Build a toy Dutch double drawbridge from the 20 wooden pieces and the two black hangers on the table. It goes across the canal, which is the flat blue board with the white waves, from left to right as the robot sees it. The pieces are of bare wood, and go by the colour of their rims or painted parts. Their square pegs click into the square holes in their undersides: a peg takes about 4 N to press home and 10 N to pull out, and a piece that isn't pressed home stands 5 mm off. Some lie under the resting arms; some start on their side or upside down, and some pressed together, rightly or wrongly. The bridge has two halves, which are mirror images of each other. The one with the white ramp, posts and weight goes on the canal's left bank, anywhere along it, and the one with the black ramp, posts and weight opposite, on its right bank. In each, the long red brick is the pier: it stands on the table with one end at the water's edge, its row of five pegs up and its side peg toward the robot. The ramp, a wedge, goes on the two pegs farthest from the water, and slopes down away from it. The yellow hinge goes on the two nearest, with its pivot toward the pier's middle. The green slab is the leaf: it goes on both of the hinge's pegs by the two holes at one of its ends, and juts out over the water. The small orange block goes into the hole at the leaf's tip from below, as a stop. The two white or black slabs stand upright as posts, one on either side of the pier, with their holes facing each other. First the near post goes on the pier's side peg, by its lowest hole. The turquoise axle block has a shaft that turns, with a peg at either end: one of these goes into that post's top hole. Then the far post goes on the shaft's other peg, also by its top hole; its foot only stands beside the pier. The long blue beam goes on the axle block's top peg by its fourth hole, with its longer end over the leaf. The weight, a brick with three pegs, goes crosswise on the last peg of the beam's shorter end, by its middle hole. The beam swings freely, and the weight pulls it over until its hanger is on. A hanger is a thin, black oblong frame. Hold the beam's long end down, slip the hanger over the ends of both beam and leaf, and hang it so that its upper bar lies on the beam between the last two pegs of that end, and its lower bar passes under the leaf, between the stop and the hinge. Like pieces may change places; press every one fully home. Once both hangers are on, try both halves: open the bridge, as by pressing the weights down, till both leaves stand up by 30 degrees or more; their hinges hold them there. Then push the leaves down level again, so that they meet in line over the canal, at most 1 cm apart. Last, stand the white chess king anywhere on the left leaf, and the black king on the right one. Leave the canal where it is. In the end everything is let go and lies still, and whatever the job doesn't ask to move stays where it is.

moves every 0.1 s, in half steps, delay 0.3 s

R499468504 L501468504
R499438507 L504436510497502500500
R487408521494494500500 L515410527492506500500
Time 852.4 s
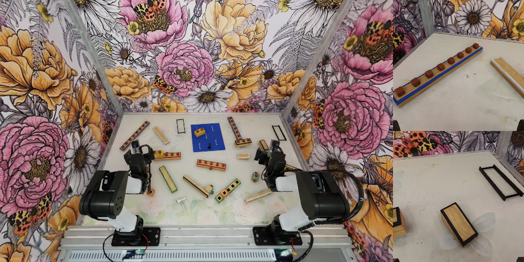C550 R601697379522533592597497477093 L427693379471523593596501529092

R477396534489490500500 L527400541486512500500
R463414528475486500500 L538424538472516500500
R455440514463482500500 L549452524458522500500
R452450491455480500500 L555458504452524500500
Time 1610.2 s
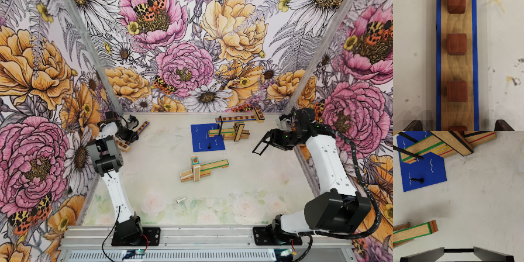C550 R584661365463581545589545494047 L406716416525586544589497454057

L499506496
L499506496
L499506496
L499506496
L499506496
L499506496
L499506496
L499506496
L499506496
L499506496499498501460
L499506496499498501460
L499504496499498501461
L499502496499500501470
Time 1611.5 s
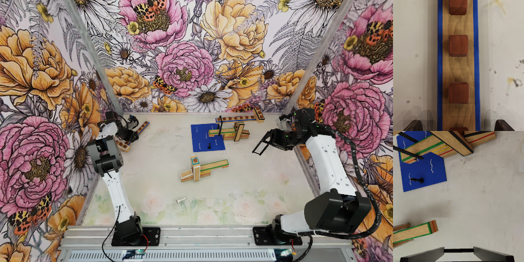C550 R584661365463581545589545494047 L406716417525586544589497454039

L499502496499500501470
L499502496499500501470
L499502496
L499502496
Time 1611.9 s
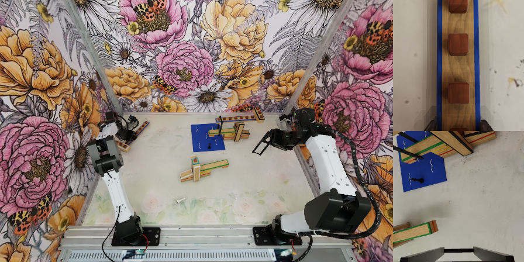C550 R584661365463581545589545494047 L406716416525586544589497454031

L499502496
L499502496
L499502496
L499502496
L500502497
L500502497
R477506500504492493490 L499482499
R453512498510484487490 L497464500
R415518491518470479490 L524434501501504501490
R384516488530460473490 L551404503503508503490
R369512481541456470490 L592388502506516503490
R366510478551456472490 L622366498508522503490
R369504470558458476490 L636352492511524503490
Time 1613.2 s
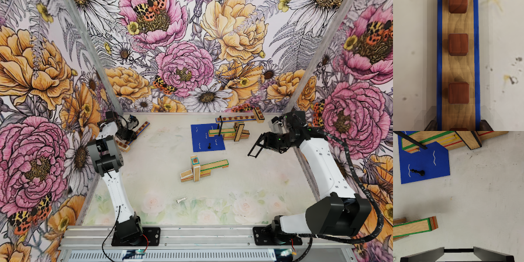C550 R573665362463582543592537508047 L408715416526587541588496453031

R371498467562462483490 L634352482514524503490
R376488457565464492490 L629368468511522503490
R380480450565466500490 L625386455507522501490
R393474443562470509490 L622398444506522500490
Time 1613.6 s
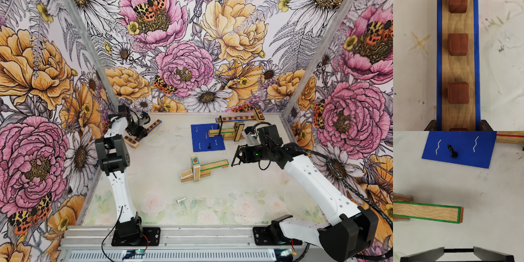C550 R549671351459578548588520542047 L431703415531587537580496440031

R403468439561474516490 L622400438506522500490
R424464446552482521490 L619400430506522500490
R438460452545486523490 L616396427508522500490
R463458483532496521490 L611398415508524500490
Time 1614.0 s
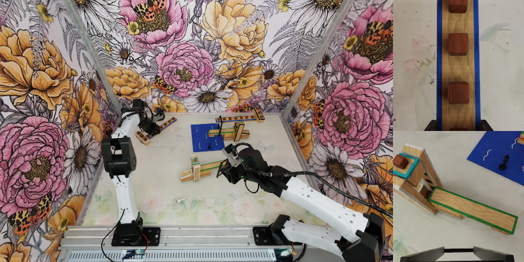C550 R531674336447565554574506567047 L453693408536588531571496429031

R479458504523504517490 L606402408508524500490
R489464517516508513490 L601408400507524499490
R490472516511506509490 L596412396507524499490
R491476511508504509490 L588418387507524499490
